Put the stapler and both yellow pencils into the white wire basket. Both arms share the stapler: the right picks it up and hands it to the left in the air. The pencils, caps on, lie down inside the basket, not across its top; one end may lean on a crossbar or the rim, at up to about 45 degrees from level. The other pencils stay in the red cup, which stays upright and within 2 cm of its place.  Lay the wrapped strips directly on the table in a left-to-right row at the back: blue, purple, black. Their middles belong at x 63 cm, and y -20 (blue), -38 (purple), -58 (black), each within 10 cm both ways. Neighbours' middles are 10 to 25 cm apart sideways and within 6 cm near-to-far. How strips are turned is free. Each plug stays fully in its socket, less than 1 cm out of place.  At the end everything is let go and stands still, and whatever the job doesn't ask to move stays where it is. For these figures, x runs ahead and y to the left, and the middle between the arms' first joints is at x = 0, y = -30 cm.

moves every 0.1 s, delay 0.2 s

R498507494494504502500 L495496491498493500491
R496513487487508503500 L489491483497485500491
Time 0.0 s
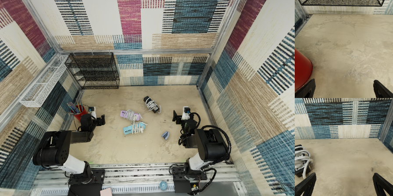C551 R559690377495514599600505504093 L404705376493549587600501507093

R490513479482512505500 L487480477498480501484
R489514474479515506500 L488471475500479501489
R490520470475518507493 L488474475500480501487
R492524470473520507493 L487480476499481501492
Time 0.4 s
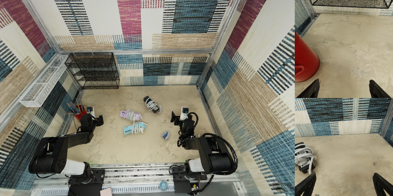C551 R555690373498522598600508500093 L402700373484549586598502518077

R493521470473521507494 L488485479498483501490
R494519469473522506500 L489486483498484501494
R496517467473523506500 L492483489501487500494
R496515466474523505500 L494479494503490500500
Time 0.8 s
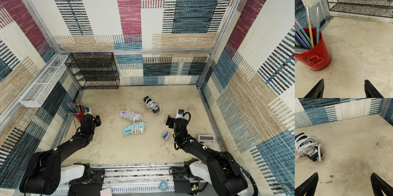C551 R547694365506543590598514487085 L400694366470548582595503532063

R495514465475522505494 L496478497504493500495
R495515463475522504494 L498478499504494500500
R494514463475522504494 L499480500504495500500
R493511463476521504500 L500481500504496500500
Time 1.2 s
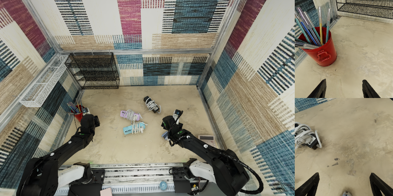C551 R540696357514565575594516468081 L399691364464548580592504540057

R493508463476521505500 L499482500505496500500
R492508463477520505500 L499482501505497500500
R496506470482515503500 L499483502505497500500
R496505472483513503495 L500483502504498499495
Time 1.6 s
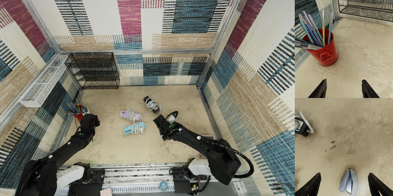C551 R535700349521581555586511450077 L399689363462548579591504542056

R496504475485512502495 L500482503504498499495
R493501478486510503500 L500482503505498499500
R493501481488509502500 L500483503505498500500
R495500483489507501500 L501484502504498500500
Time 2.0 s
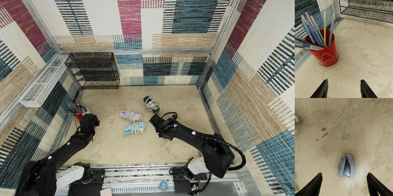C551 R532702342523589539579506439073 L399688363461547579590503543052

R495499485491506500500 L501484502504498500500
R495499486491505500500 L500484502504498500500
R495498487492505500500 L500483502505498500500
R496498488492505500500 L500483502505498500500
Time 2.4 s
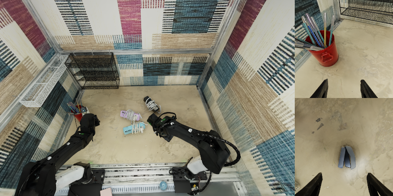C551 R529703338522593529574504433073 L399687363461547579590503543052

R498498490494504500500 L500484503505498500500
R500498492495502499500 L500485503504498499500
R502497494497501498500 L500486503504498499500
R502497495497501498500 L500486503504498499500
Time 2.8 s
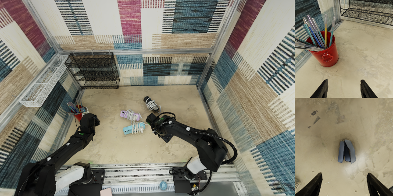C551 R527703336520595524572502430073 L399686362460546579590503543052

R502496496498501497500 L500488502503499500500
R502496496498501497500 L499492501
R502497497 L499497500
R503498498
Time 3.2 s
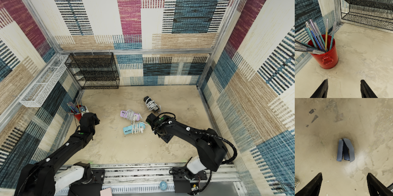C551 R527703336521595522571501430073 L399683363460544580590501545052

R503499499
hold
hold
hold
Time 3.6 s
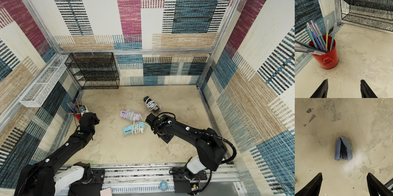C551 R527702335522595520571498429073 L399683363459544580589501545052

hold
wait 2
R499510506502499501500 L509503497497503494500
R499519510503498502500 L518506493494507488500
R502530511502499502500 L528503492493511482500
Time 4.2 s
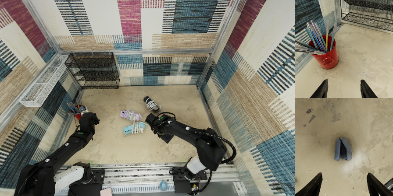C551 R527702335523595520571498429073 L399683363459544580589501545052

R507537508 L535501490492514478500
R508535508 L540500490492515476500
R506530507 L543501489491516475500
R506525506500498501500 L544502488490516475500
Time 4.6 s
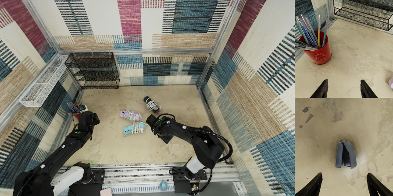C551 R528710337522595521570500429073 L405680362473551581592489538052

R507523503499498500500 L543502487490516474500
R506517501 L543500487490517474500
R504512499 L543498486491517474500
R503507499 L543496487491516474500
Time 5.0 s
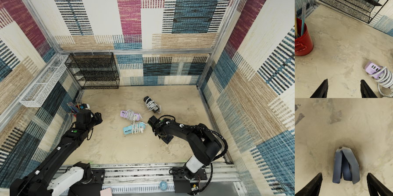C551 R530717339522595521570499429073 L416678360497560580592470526052

R504506498 L543494487492516474500
R505507497499499499484 L541493487492516474500
R505507496498499499484 L541492487492516474500
R504505497498499499460 L540492488492516474500
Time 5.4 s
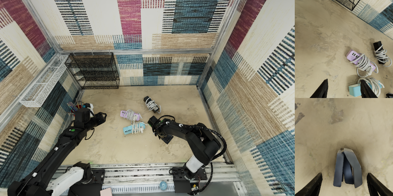C551 R529717339522595522571500430069 L427675357522563575586451516052

R501502499499499500460 L540491489492516474500
R499501500500499500460 L540491489492516474500
R499501499500500500467 L539489490492516474500
R499501499500500500468 L539486491493516474500
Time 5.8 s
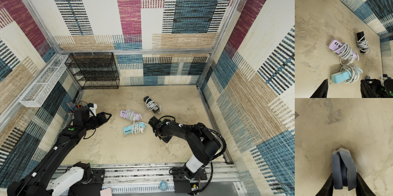C551 R531719339522595521571499430033 L438673354546559566574433509052

R500501499499500500468 L539484492495516474500
R500486498499497500490 L537483493496515475500
R499471498499495500490 L534483493496514476500
R491464503501487501490 L531488492496514479500
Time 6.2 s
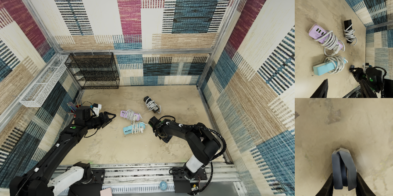C551 R531719339522595521572499430033 L447670352565551556558419507052

R481460510505481504490 L528493491496513482500
R477467510505476505490 L524497491496512484500
R477475507504473503490 L522500491495511486500
R477478506503471503490 L519501492496509488500
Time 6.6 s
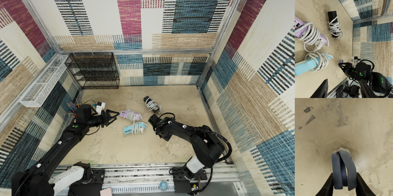C551 R529711340520595525579500438033 L454665351578539549543410504052

R476478507503471503490 L517501492496509490500
R475477508504471504490 L514503492497508491500
R473476509505470505490 L513505492496507493500
R471474510505470507490 L512508492496507494500
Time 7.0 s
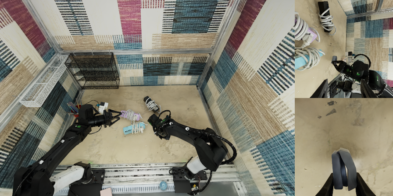C551 R526708340514595528592498461033 L459663351584532543534406503052

R469472511506470507490 L511508492496507495500
R468470512506469508490 L510510492496506495500
R467470512506469508490 L510510491496506495500
R467469511506469509490 L510511491496506495500
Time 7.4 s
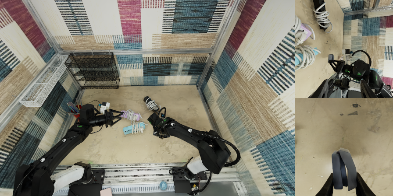C551 R522705341505595531599499487033 L461662350587528540529405504052

R468469511507469509490 L510510492496506495500
R468468511507470509490 L508509493496506496500
R468467511507469509490 L506509493497505497500
R468466512507470509490 L505508494498505498500
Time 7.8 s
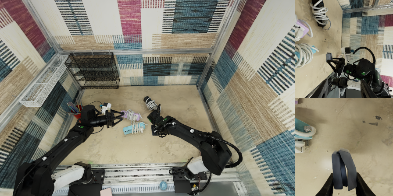C551 R516701342493595531599502516033 L463663349589526538526404505052

R469466512507470510490 L504508494498504498500
R469468510507470509490 L504509494498504499500
R470469509506469509490 L503508494498503499500
R470470509506469508490 L503505496498503499500
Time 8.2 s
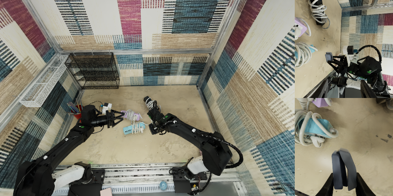C551 R510696344481593530590504542033 L463664349590525536525403505052

R471472508505469508490 L502502498
R472473505504469507490
R472473504504469507490
R472473503504469507490
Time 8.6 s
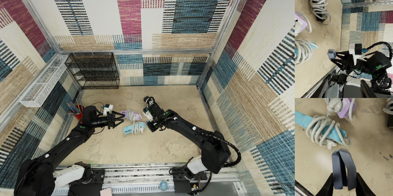C551 R504691347470592527575505566033 L464665348591525533524403507052

R473473502503469507490
R474473501503469507490
R475473501503468507490
R475473500503468508490
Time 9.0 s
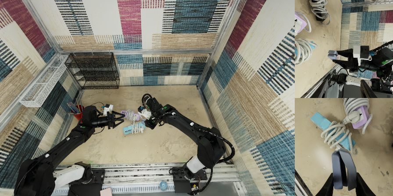C551 R499686348462590519555505584033 L464665348591525533524403507052

R476473499502468508490
R476474498502469507490
R477474497501469507490
R479475496501471507490
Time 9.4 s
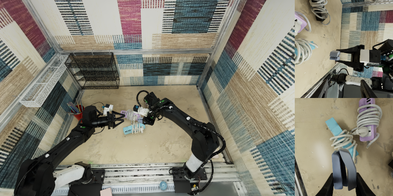C551 R493681351456589510529504596033 L464665348591525533524403507052

R482477495500475507490
R485480494500479507490
R486482495499484507490
R487483496499488507490
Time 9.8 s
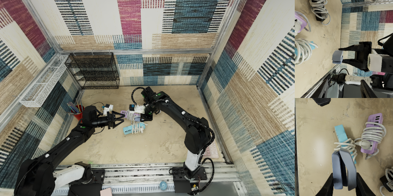C551 R488677352453588500504502600033 L464665348591525533524403507052

R487483498499490507490
R487483499500491507490
R487483500500492507490
R489485498499494506490
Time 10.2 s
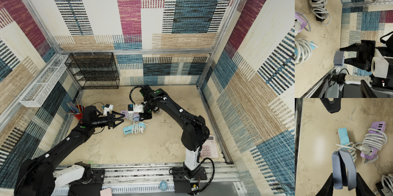C551 R486675353453588496493501600033 L464665348591525533524403507052

R491486497499496506490
R492488496498497506490
R492488496498497506490
R492487496498498506490
